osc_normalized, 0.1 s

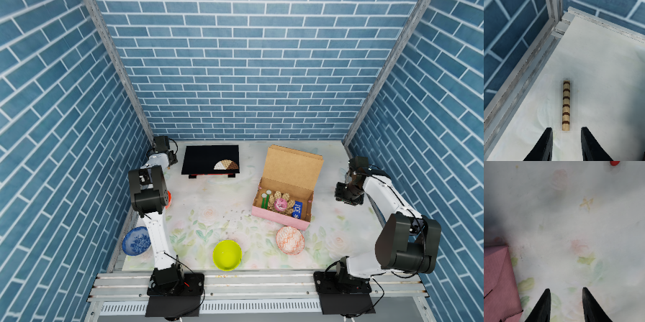R 291 -364 120, 21 -7 -98, -37 -93 -1, 32. L 554 455 69, 57 32 -76, 49 -87 0, 29. Camera -135 77 889, 64 -2 -77, -1 -100 1

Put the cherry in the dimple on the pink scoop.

[0.034, -0.046, -0.014, -0.006, -0.012, 0.000, 0.31, 0.000, 0.000, 0.000, 0.000, 0.000, 0.000, 0.37]
